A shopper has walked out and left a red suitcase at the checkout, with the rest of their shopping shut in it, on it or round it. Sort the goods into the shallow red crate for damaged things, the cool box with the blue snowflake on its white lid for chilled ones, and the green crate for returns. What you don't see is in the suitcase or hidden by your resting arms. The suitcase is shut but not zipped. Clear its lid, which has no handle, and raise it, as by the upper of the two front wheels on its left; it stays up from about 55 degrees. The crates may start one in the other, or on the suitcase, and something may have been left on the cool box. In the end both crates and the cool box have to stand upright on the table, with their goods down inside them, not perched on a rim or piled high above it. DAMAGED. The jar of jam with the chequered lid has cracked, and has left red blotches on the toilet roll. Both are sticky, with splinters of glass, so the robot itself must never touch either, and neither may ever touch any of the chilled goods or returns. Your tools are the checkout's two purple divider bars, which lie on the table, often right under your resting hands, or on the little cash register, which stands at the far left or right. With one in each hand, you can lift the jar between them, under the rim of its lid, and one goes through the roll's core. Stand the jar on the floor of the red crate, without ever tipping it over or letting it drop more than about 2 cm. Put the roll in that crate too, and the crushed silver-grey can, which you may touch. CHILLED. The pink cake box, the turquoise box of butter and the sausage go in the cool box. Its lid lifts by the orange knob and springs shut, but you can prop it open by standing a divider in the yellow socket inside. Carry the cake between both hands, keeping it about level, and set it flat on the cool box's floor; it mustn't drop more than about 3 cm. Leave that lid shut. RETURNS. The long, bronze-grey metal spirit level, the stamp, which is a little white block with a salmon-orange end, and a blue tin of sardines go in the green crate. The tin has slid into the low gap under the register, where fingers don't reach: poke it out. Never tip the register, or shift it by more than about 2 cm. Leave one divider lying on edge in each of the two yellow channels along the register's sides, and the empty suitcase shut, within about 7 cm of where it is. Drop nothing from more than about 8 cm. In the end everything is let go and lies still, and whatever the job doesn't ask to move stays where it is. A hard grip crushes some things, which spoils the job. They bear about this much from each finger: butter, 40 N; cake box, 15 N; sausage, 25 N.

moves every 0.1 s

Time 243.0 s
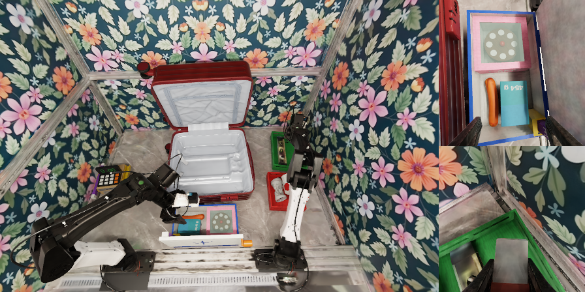C550 R607706434540573555581499441037 L466689317552585488496489401069

R500496500
R500495500
R500495500
R500496500
R500496500
R500498500
R500501501
R500508501
R499515502
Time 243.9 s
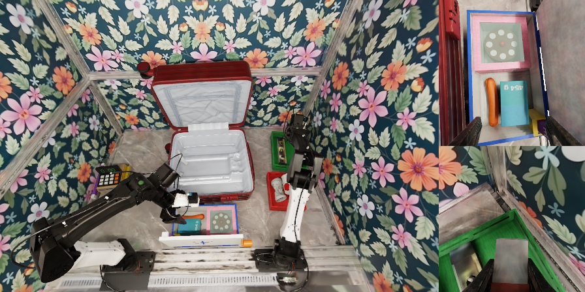C550 R607706434540573555581499441037 L466689317552585488496489401069

R499522501500501500490
R500525502
R501527503
R501530503
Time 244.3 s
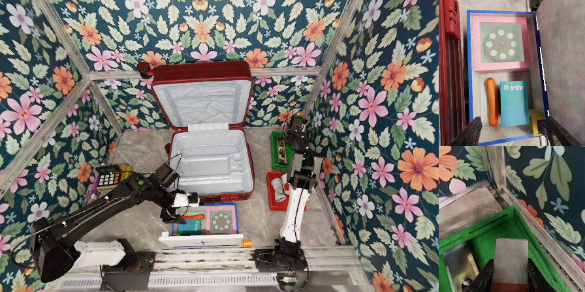C550 R607710434541572556581500441037 L466689317552585488496489401069

R500531502
R500533501
R500534501498501501490
R500536500497501502490
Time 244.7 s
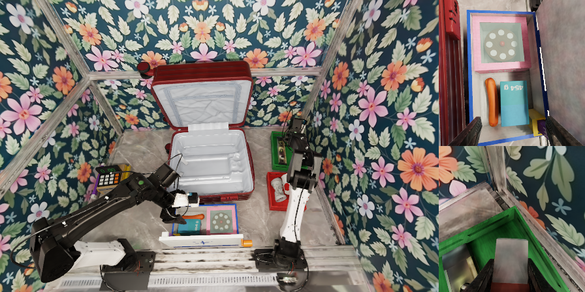C550 R607711434542570558581500441037 L466689317552585488496489401069

R500536500496501502490
R499536499496501502490
R499534498496501502490
R499530498496501502490
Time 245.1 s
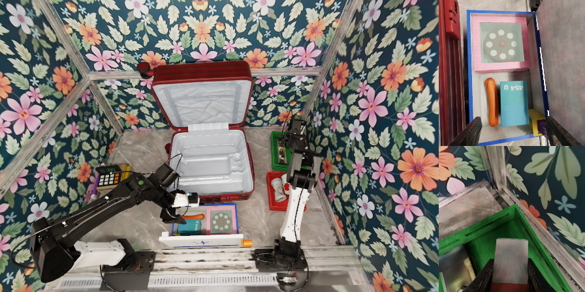C550 R607713434542570557581500441037 L466689317552585488496489401069

R499529498496501502490
R499529498496501502490
R499529498496501502490
R499526498496501502490
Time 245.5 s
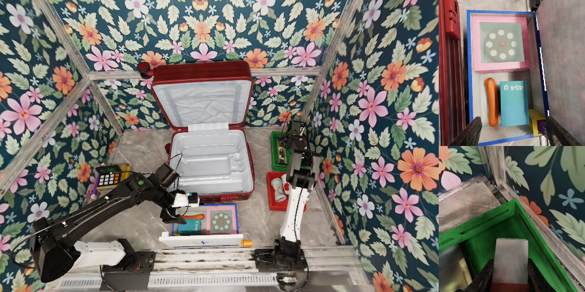C550 R607717434541572556580500441037 L466689317552585488496489401069

R499516498
R500504500
R500496501
R500496501
R500496501
R500496501
R500496501
R500496501
R500496501
R500496501
R500496501
R500496501
R500497501
